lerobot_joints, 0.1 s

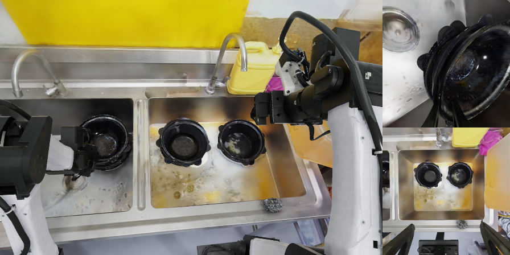R joints -13 79 98 -85 -6 -11, 278 -275 563, 44 1 -90, -1 -100 -1, 92. L joints -1 123 44 17 7 -74, 380 206 159, 46 -12 -88, 84 -28 47, 17. Camera -17 -1 1000, 51 -16 -84, -11 -99 12
{"right_j1.pos": -13.0, "right_j2.pos": 78.6, "right_j3.pos": 98.3, "right_j4.pos": -84.5, "right_j5.pos": -5.6, "right_j6.pos": -10.8, "right_grip.pos": 100, "left_j1.pos": -0.5, "left_j2.pos": 123.5, "left_j3.pos": 43.8, "left_j4.pos": 16.6, "left_j5.pos": 7.0, "left_j6.pos": -74.4, "left_grip.pos": 18}

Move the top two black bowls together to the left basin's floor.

{"right_j1.pos": -13.0, "right_j2.pos": 78.6, "right_j3.pos": 98.3, "right_j4.pos": -84.5, "right_j5.pos": -5.6, "right_j6.pos": -10.8, "right_grip.pos": 100, "left_j1.pos": -0.6, "left_j2.pos": 123.3, "left_j3.pos": 42.7, "left_j4.pos": 15.4, "left_j5.pos": 7.2, "left_j6.pos": -74.0, "left_grip.pos": 43}
